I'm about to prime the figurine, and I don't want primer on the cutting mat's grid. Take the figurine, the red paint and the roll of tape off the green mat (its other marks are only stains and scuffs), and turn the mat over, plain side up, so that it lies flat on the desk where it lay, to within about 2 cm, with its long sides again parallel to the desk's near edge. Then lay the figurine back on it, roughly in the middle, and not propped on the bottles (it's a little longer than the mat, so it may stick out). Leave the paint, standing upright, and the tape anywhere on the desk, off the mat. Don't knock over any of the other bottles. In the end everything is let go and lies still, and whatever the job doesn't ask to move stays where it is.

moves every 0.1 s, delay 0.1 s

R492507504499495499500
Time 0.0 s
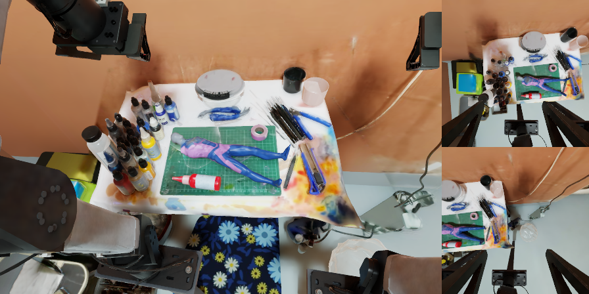C554 R577565329509588547599498485092 L455565347509588547598500481092

R484514508498490498500
R476522513497485497500
R471524515497481497500
R476519512497483497500
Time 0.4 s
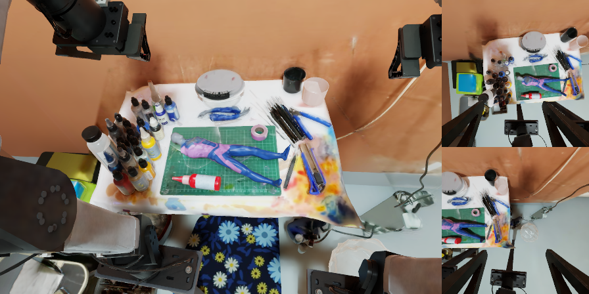C554 R572571332504589545600498495092 L455565347509588547598500481092

R476520513497483496495
R474523516497481496495
R477521513497483496500
R476523513496483496500
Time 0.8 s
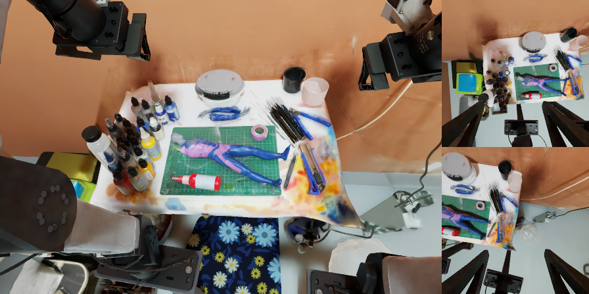C554 R563578336498591542599496513088 L455565347509588547598500481092

R474523515497481496500
R476521513497483496500
R476523513496482496500
R473523515497481496500
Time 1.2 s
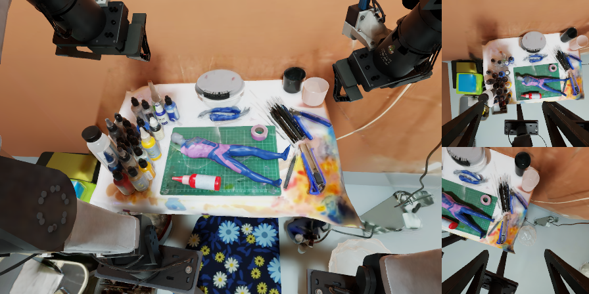C554 R555586339494593537595494531087 L455565347509588547598500481092

R476521513498483497500
R475523512497482497494
R473524514497480496494
R475521513497482497500
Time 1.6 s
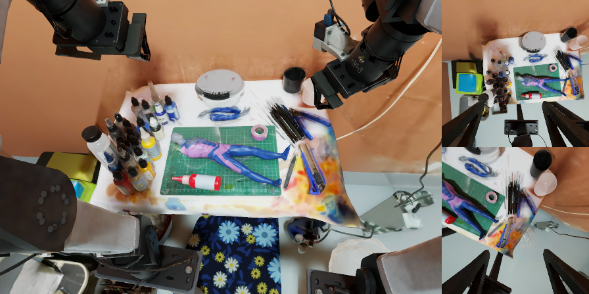C554 R548593343491594532588493547083 L455565347509588547598500481092

R474523513497481497500
R472522515498480497500
R474518514498482497500
R472519516498481497500
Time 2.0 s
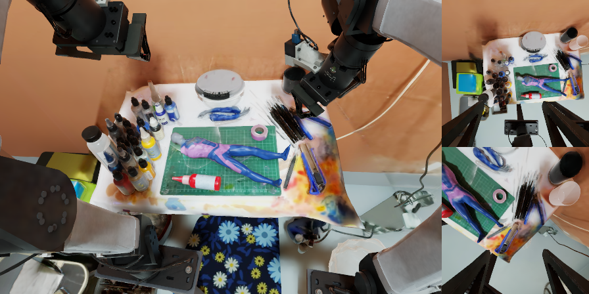C554 R540602346489597523578494563082 L455565347509588547598500481092

R471516521500480498500
R473510522502482499500
R471511522501481499494
R468512523501479499494
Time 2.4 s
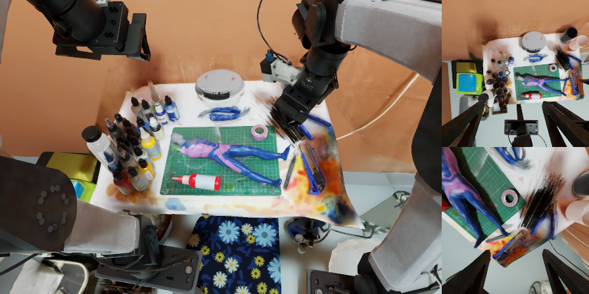C554 R533611349488598515565496576080 L455565347509588547598500481092

R470511521502481500500
R472512518501482500500
R474509519501483500500
R474507519502484501500
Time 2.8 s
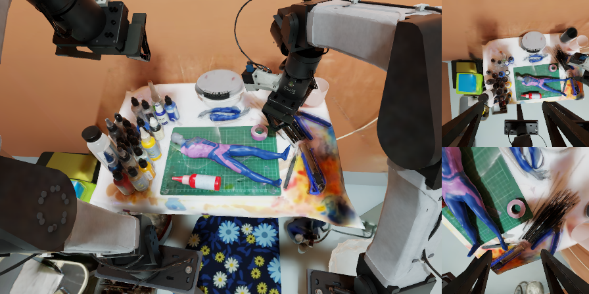C554 R525618353488599510551498586076 L455565347509588547598500481092

R477507515501486501500
R483502510501490501500
R484500510501491501500
R484499510501492501500
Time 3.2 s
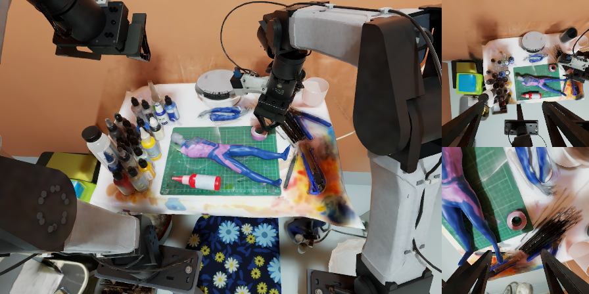C554 R521622356488599507541498591076 L455565347509588547598500481092

R484500509501492501500
R485501508501492501500
R486501507501493501500
R486500508501493501500
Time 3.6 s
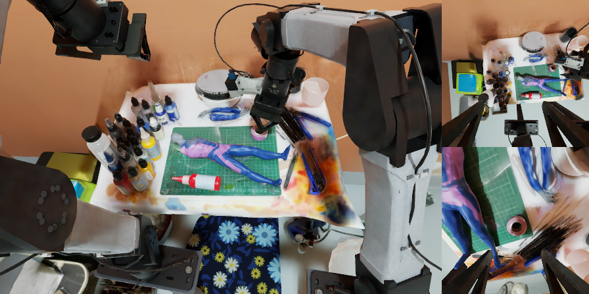C554 R519624357489599506536499593076 L455565347509588547598500481092

R486500508501493501500
R488499507501494502500
R490497505501496502500
R491495505501497502500
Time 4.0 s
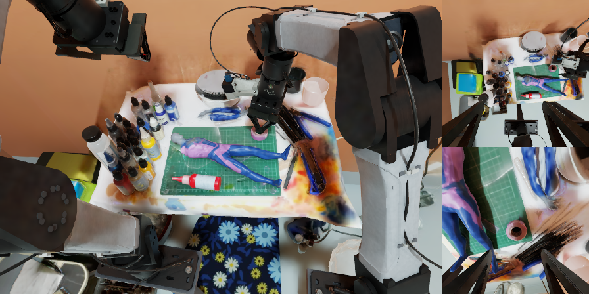C554 R517625358489599505532499595076 L455565347509588547598500481092

R491495505501497502500
R491496505502497502500
R491496504501498502500
R493497503
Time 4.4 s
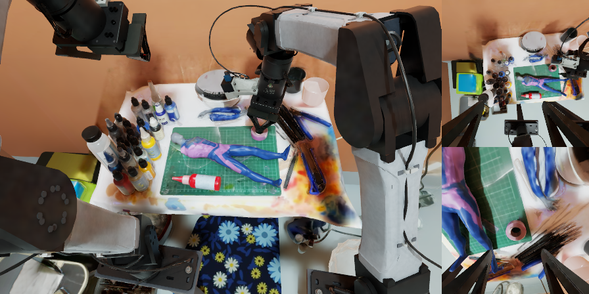C554 R517625359489599505531499595076 L455565347509588547598500481092

R495497502
R497499500
hold
hold
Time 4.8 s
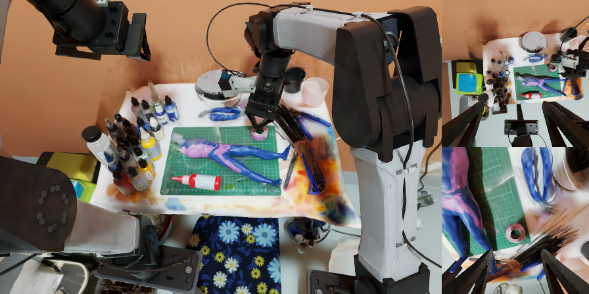C554 R515624359487599506530499595076 L455565347509588547598500481092

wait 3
R501512500
R500523500
R501537497
R503548491497500499500
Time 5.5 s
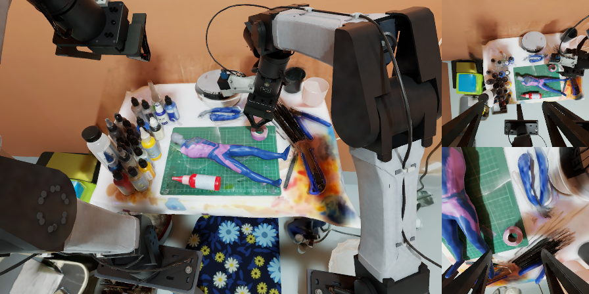C554 R514626361486599508530496595076 L455565347509588547598500481092

R504545488496500498500
R504536488496500498500
R503521491497500499500
R503513492
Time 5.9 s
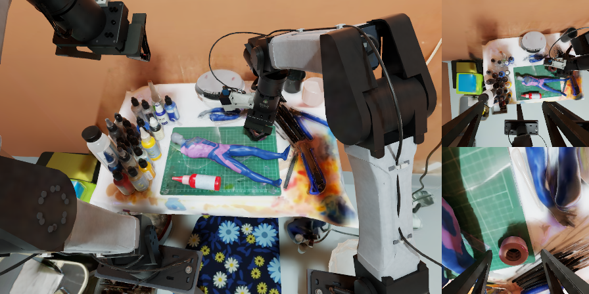C554 R514637360486599507530498595076 L455565347509588547598500481092

R503510493498500499492
R503509493498500499492
R503509493
R503509493
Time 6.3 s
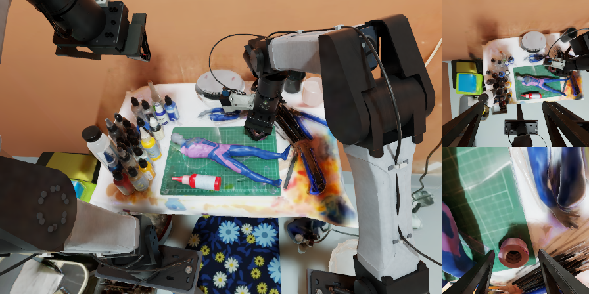C554 R514638360486599506530498595069 L455565347509588547598500481092

R503507494
R502504497
R501502499500500500494
R501501500500500500494
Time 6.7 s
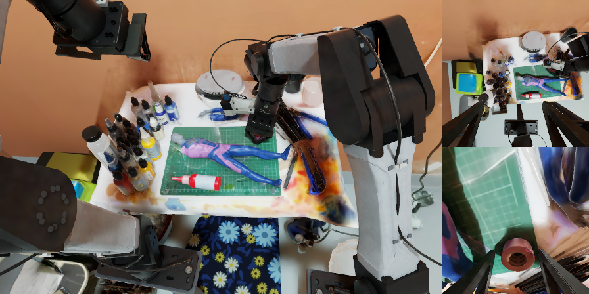C554 R515640359487599505530499595067 L455565347509588547598500481092

hold
hold
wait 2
R501500500500500500494
R501500500500500500494
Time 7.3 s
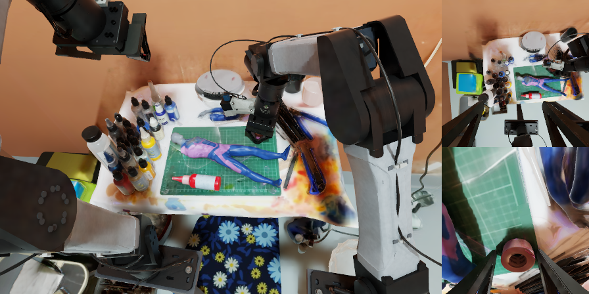C554 R515640359487599505530499595062 L455565347509588547598500481092

hold
hold
hold
hold
R500500500500500500476
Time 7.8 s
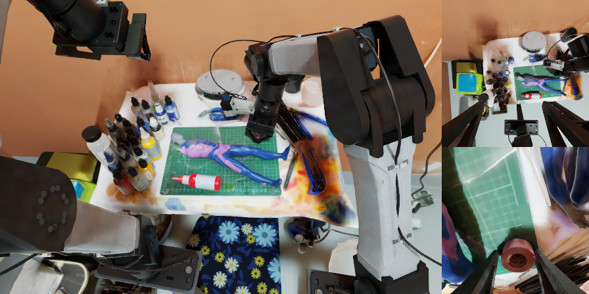C554 R515640358487599505530499596058 L455565347509588547598500481092

R500500500500500500476
R500499500500500500489
R500499500500500500490
R500499500500500500490
R500499500500500500490
R500486500
R500472500
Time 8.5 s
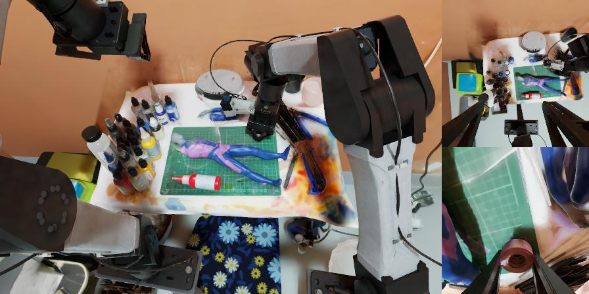C554 R515640358487599504530500596044 L455565347509588547598500481092

R499458503
R496446512506500502490
R495453516508500503490
R495462515509500503490
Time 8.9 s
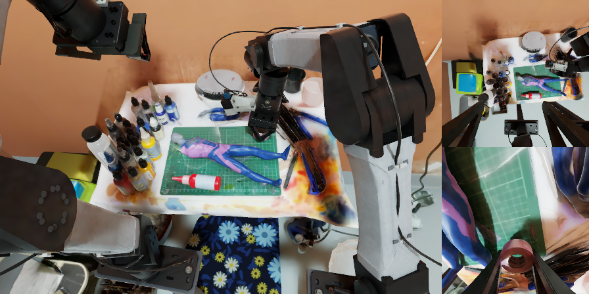C554 R516635356489599498530505595044 L455565347509588547598500481092

R496471512508500502490
R497474510507500502490
R497474510507501502490
R497474510507501502490
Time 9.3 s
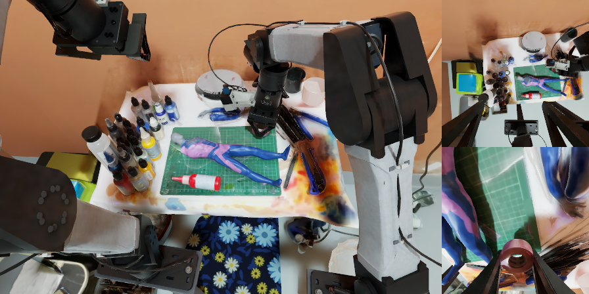C554 R516632356489599499529504595044 L455565347509588547598500481092

R497477509507500502490
R498484507505500501490
R500494503
hold
